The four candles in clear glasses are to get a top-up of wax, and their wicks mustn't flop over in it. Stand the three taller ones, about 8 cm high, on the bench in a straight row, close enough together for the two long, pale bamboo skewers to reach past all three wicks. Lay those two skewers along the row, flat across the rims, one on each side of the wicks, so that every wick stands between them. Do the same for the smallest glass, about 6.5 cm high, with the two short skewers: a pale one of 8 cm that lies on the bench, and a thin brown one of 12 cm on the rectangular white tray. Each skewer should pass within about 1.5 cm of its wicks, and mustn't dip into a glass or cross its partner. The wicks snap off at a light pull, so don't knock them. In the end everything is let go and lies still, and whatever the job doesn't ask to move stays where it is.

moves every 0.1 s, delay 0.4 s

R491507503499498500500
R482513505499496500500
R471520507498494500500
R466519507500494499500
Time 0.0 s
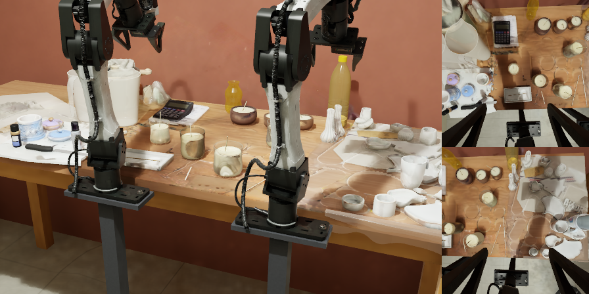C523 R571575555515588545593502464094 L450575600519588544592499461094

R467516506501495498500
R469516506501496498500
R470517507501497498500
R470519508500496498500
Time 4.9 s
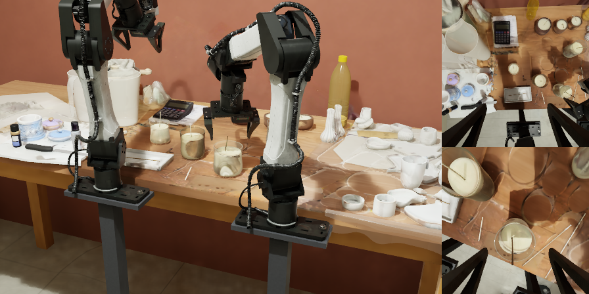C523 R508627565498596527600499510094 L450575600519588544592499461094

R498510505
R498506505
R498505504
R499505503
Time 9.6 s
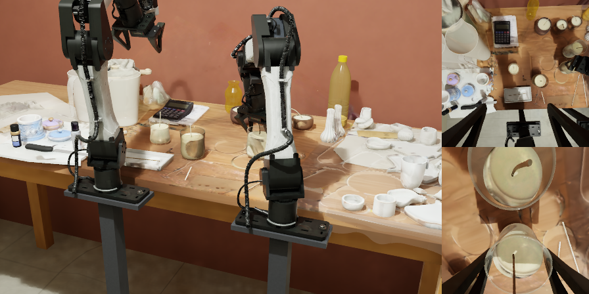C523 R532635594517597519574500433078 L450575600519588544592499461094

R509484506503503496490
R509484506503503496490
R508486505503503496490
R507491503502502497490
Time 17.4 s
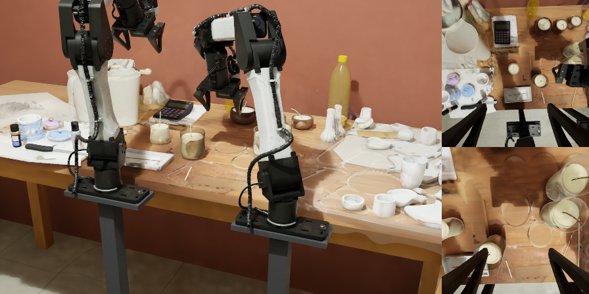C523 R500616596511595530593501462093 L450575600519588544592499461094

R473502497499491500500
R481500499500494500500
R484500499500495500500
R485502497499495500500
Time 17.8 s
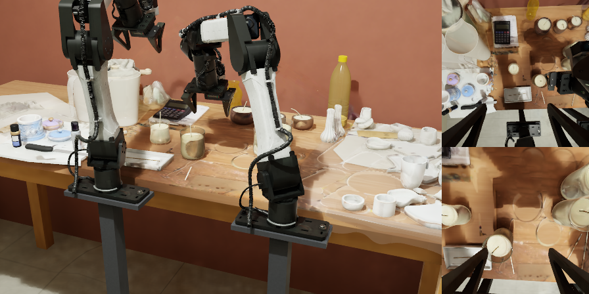C523 R493619595510595529596499471093 L450575600519588544592499461094

R484503497499495500500
R483503497499494500500
R483503497500495500500
R483502497500495501500
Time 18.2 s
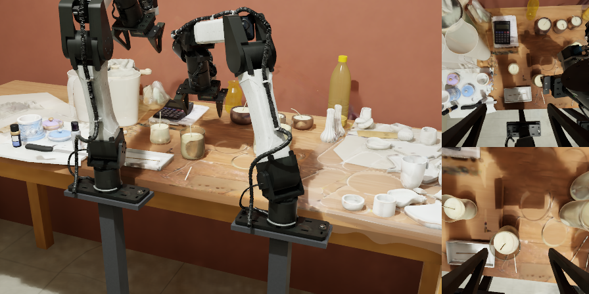C523 R490619595508595529597499475093 L450575600519588544592499461094

R486501498500495501500
R489501499500496500500
R491501499
R491501499
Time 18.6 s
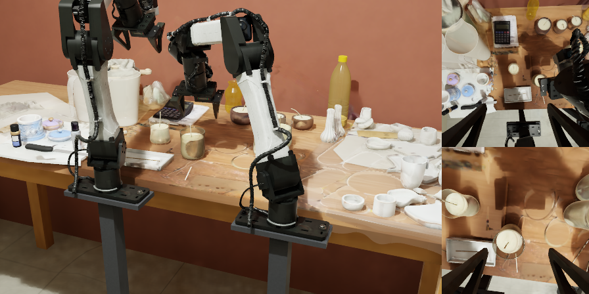C523 R487620594508595529598499479093 L450575600519588544592499461094

R491500499
R492500499
R493500500
R497500500
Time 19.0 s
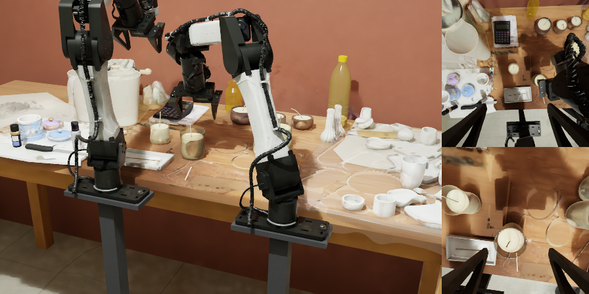C523 R486620594507596529598498480093 L450575600519588544592499461094

hold
hold
hold
hold
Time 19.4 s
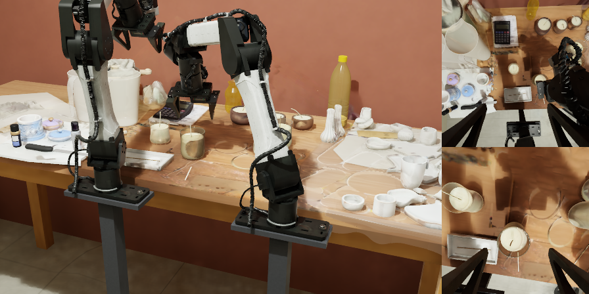C523 R484620594507595529598498482093 L450575600519588544592499461094

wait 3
R496508499 L491502498
R492516499501500501500 L483505496500501500500
R493524499 L474508493500503500500
R495528498 L474507490501505499500
R497525500 L479503489503507499500
R497517503 L490500491503508498500
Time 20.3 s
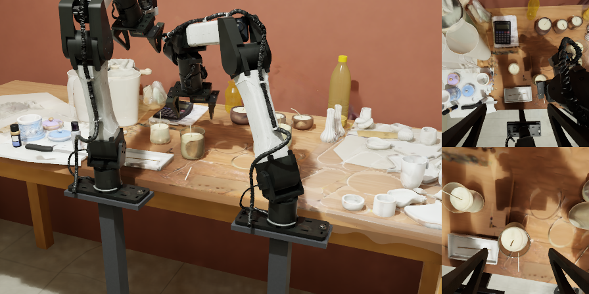C523 R483621594506595529598499483093 L447576600518588543593500463094

R498517502 L495499493503508498500
R499519501 L497500494502507498500
R500521499 L496501493501506498500
R499518500 L497500493501505498500
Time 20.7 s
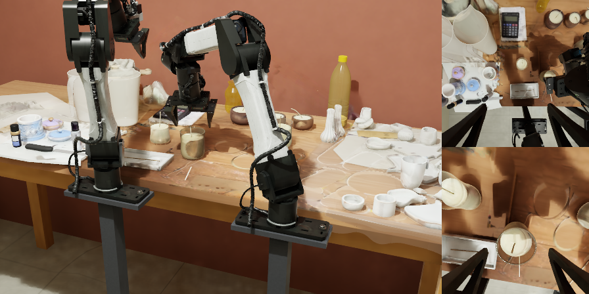C523 R482627593506595529599499484093 L437578598517589543593500463094

R499515500 L499500493501505498500
R499515499 L502500493501504498500
R501516498499502500500 L504500493501503498500
R501517497 L505499493501503498500
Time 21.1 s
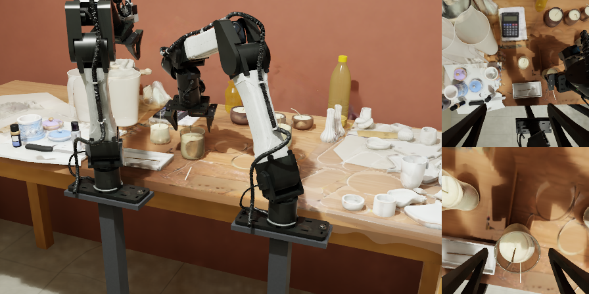C523 R482631593506595530599499484093 L434579598518588543592501460094

R501516497 L505498494501502497500
R501513497 L505497495501502497500
R501510498 L505498495501502497500
R500509498 L504498495
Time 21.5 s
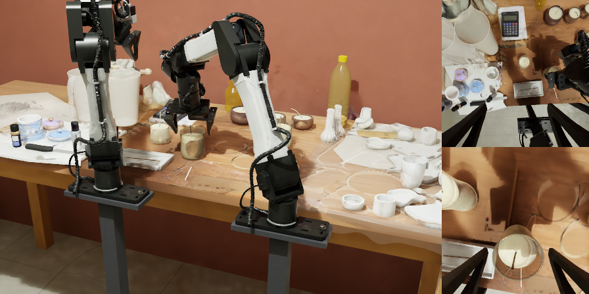C523 R482633593506595530599499484094 L434579598518588543591501459094

R501509498 L503499496
R501509497 L501500498
R501508497 L501501498
R500504499 L500502499
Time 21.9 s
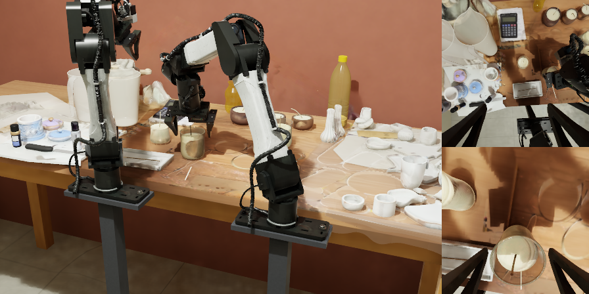C523 R482634593506595530599499484094 L435579597521588544590500457094

L500502499
hold
hold
hold
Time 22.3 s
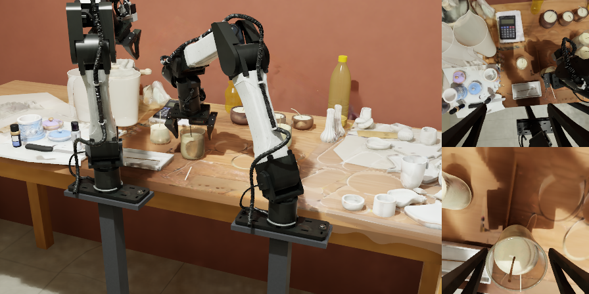C523 R483636593506596529599498483094 L435578597522587544590500457094

hold
R500500500500500500462
R500500500500500500462
R500500500500500500480
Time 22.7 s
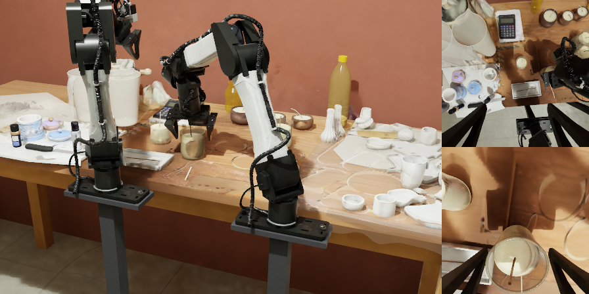C523 R482636593506595529598499482094 L435579597522587544590499457094

R501500499500500500485
R501500499500500500485
R500500499500500500485
R502488498499501499490
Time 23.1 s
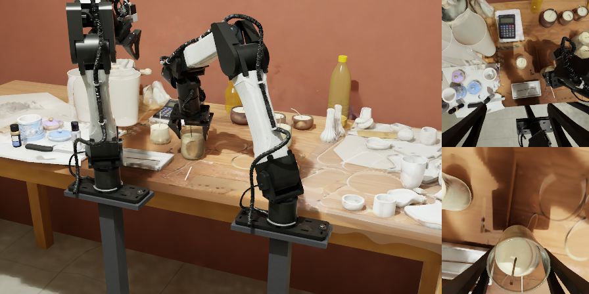C523 R482636593506595529598499482072 L435579597522587544590499457094

R505476497
R519474494500508500490
R531474492501514501490
R534474494503515501490
R543474491504518501490
R549475491505520501490
R547475492506520500490
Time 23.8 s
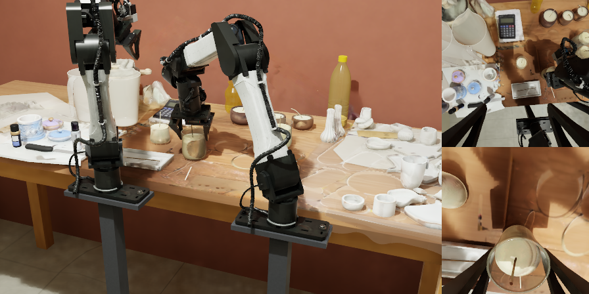C523 R484636590508596526598497479072 L435579597522587544590499457094

R547475494507521500490
R547475496508521500490
R545475496508519499490
R544476497508519499490
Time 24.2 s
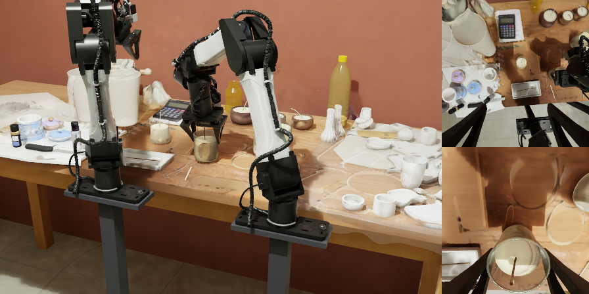C523 R494636586512597522594496465072 L435579597522587544590499457094

R539476499508517498490
R535477499508515498490
R531477500508513498490
R527477501508511498490
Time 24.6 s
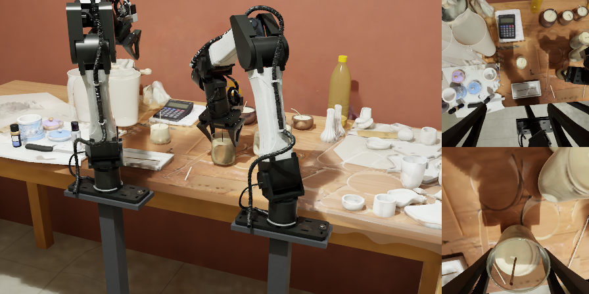C523 R507636581516597518584496446072 L435579597522587544590499457094

R521477503508507498490
R519477504508506498490
R519478504507506498490
R520478503507507497490
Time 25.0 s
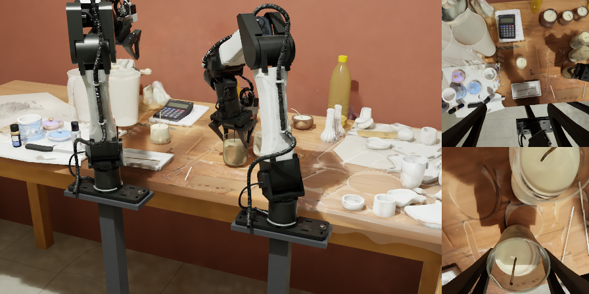C523 R514635579518597516578496438072 L435579597522587544590499457094

R521479503507507497490
R521479502507507497490
R521479502507506497490
R518478503507505497490
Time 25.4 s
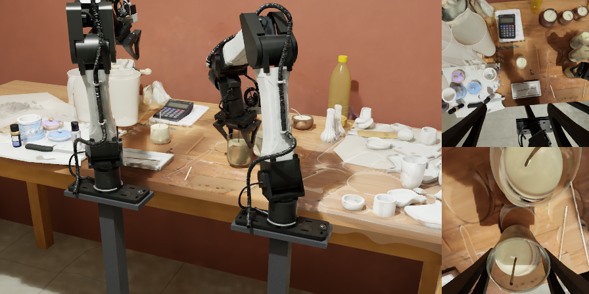C523 R517635579519597516575496434072 L435579597522587543590499457094

R515478504507504497490
R513478505507503497490
R512478505507503497490
R512478505507503497490
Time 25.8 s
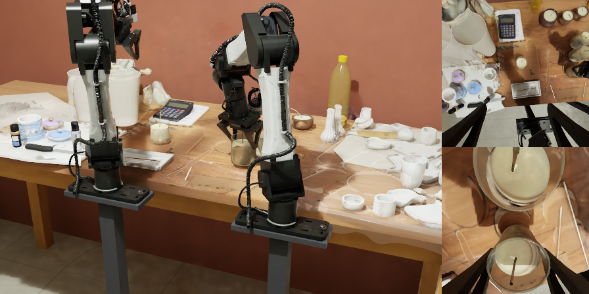C523 R519635578519597515572496431072 L435579597522587543590499457094

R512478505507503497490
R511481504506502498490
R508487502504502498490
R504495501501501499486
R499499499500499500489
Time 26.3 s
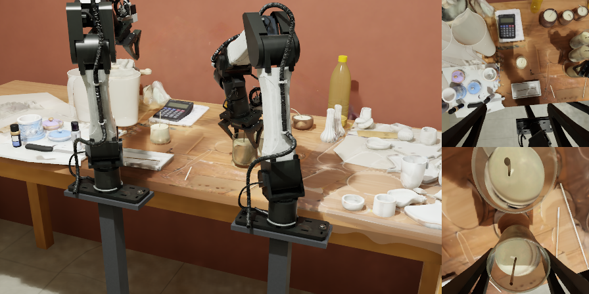C523 R520633579520596517571498430072 L435579597522587543590499457094

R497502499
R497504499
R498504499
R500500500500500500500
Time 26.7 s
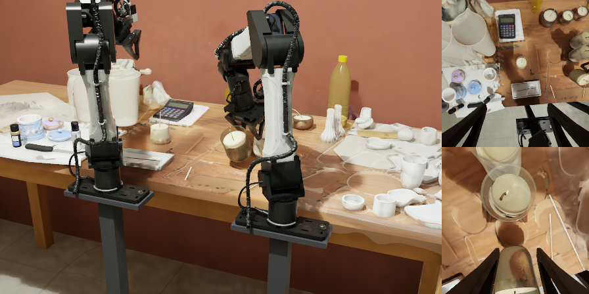C523 R523629580523595522569500428057 L435579597522587543590499457094

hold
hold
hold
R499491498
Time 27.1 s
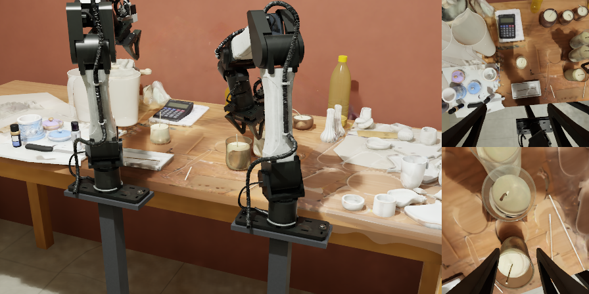C523 R523629580523595522569500428057 L435579597522587543590499457094

R498483495498500500500
R489475489498499500525
R480472483498499500525
R479480480498499500527
R484488483497499500514
R492494487498501499507
R494495491
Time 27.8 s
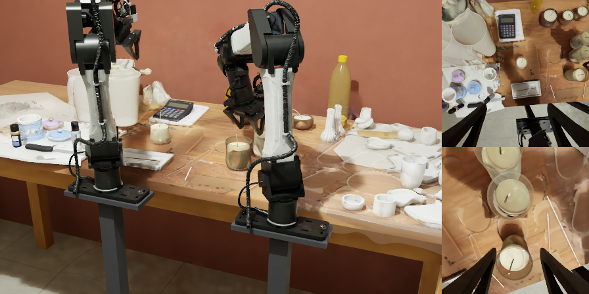C523 R521623579522595522570500428081 L435579597522587543590499457094

R492494492
R493494495
R496495496
R498496497
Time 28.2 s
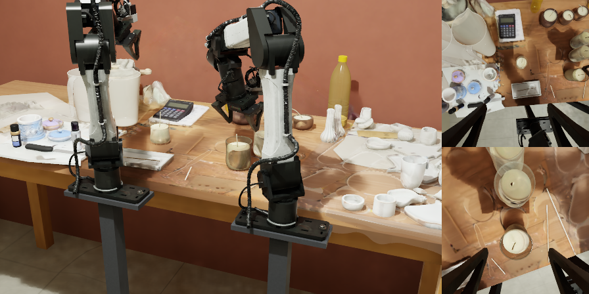C523 R517620575522595521571499429093 L435579597522587543590499457094

R499497497
R499497498
R498497498
R498497498
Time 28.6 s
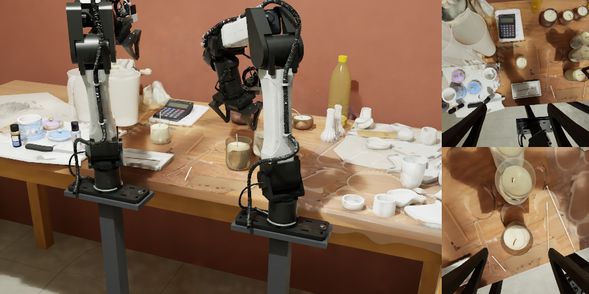C523 R516620575522595521570499429093 L435579597522587543590499457094

R499497499
hold
hold
hold
hold
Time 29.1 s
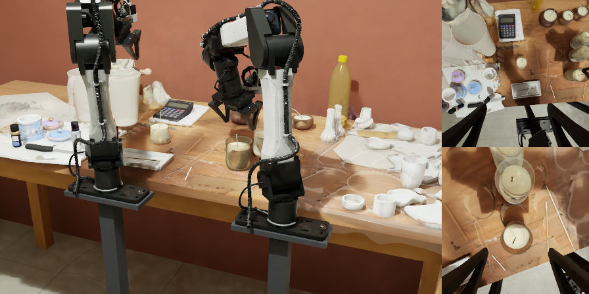C523 R515619574523595521570499429093 L435579597522587543590499457094

R500510502500500501500
R499519505501500501500
R499529505
R500536504
R500531504
R499528505
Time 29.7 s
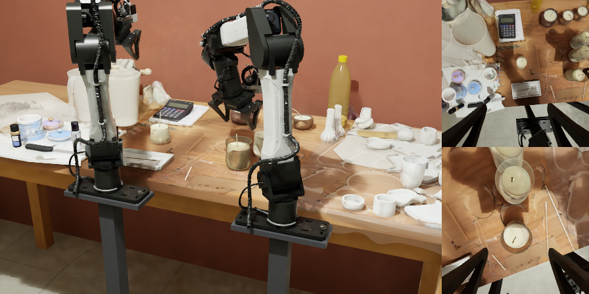C523 R515619574523595521570499429093 L435579597522587543590499457094

R499526506
R500527504
R500527503
R500525502
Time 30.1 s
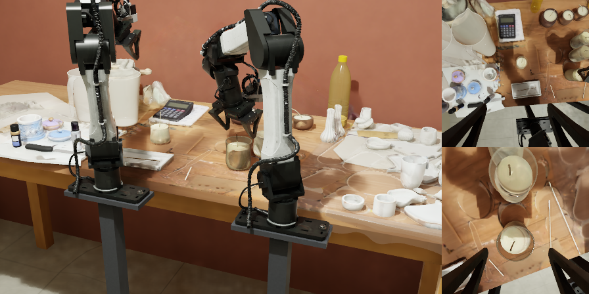C523 R515625574523595521570499429093 L435579597522587543590499457094

R501525501
R501525501497500500500
R502527499496499499500
R502527499496499499500
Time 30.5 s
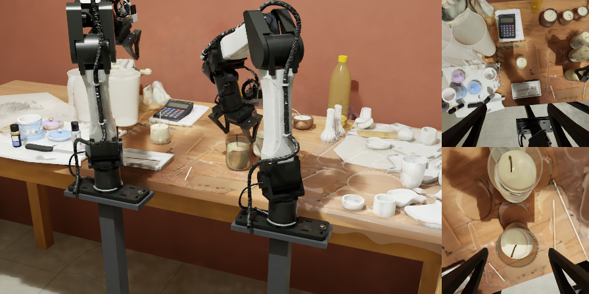C523 R515628574522595523570501429093 L435579597522587543590499457094

R502524498496499499500
R502521499497500499500
R502519499497500500500
R502519499497500499500
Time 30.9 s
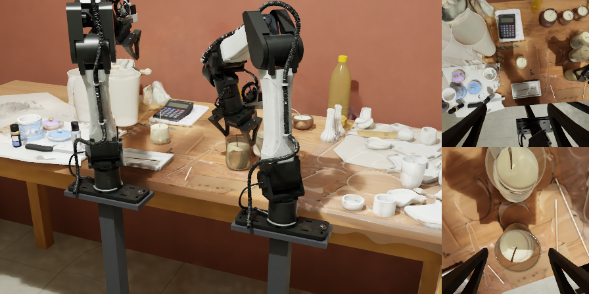C523 R515630574522595523570501429093 L435579597522587543590499457094

R502519499496500499500
R501516499497499500500
R501510500
R499503500
